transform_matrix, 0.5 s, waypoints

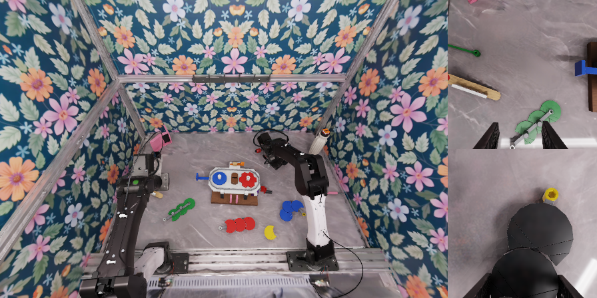R 483 -243 31, 28 -41 -87, -83 -56 0, 59. L 269 314 212, 57 0 -82, 0 -100 0, 41. Camera -119 62 883, 64 -1 -77, -1 -100 0
right matrix: 0.486 -0.828 0.279 0.483 -0.720 -0.560 -0.410 -0.243 0.496 -0.002 -0.868 0.031; gripper: 0.059
left matrix: 0.824 -0.001 0.567 0.269 0.000 -1.000 0.000 0.314 0.567 0.000 -0.824 0.212; gripper: 0.041

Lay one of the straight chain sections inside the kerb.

right matrix: 0.489 -0.826 0.280 0.484 -0.718 -0.563 -0.410 -0.243 0.496 -0.001 -0.868 0.061; gripper: 0.052
left matrix: 0.822 0.000 0.570 0.269 0.003 -1.000 -0.004 0.314 0.570 0.005 -0.822 0.212; gripper: 0.042
